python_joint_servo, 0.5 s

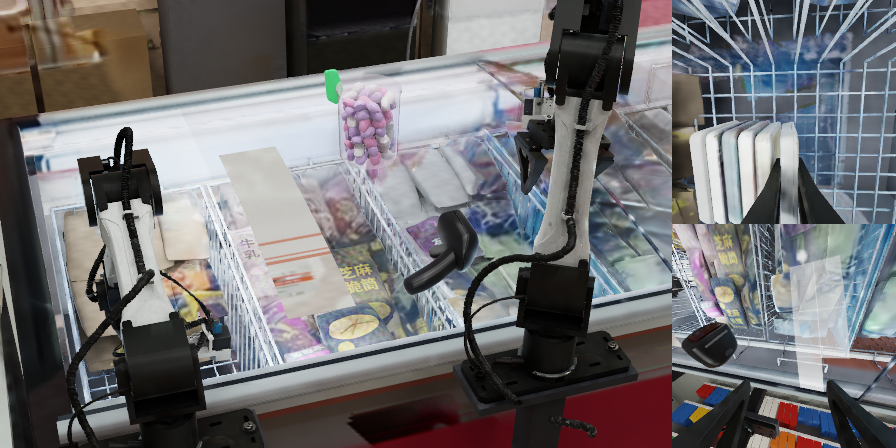R joints -32 108 79 -67 -9 -32, 286 -374 494, 0 20 -98, 0 -98 -20, 79. L joints -1 168 91 -10 20 89, 397 166 142, 3 -34 -94, -100 0 -4, 15. Camera -874 312 1351, 78 -25 -58, -30 -95 0
right.servo_j([-0.551, 1.879, 1.380, -1.176, -0.166, -0.558])
right.gripper.move(0.079)
left.servo_j([-0.020, 2.934, 1.581, -0.174, 0.341, 1.557])
left.gripper.move(0.015)

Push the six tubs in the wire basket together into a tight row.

right.gripper.move(0.080)
left.servo_j([-0.021, 2.935, 1.575, -0.197, 0.343, 1.546])
left.gripper.move(0.012)
